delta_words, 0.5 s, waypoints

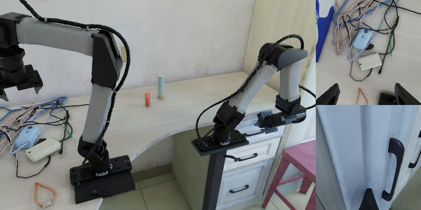R 481 667 955, -26 67 69, 22 74 -63, 0. L -424 342 657, -26 87 41, 83 -1 55, 81. Camera 605, 0 50 86, 100 0 0

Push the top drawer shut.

R left 3 up 2 away 8 tipaway 2 L right 0 open 1
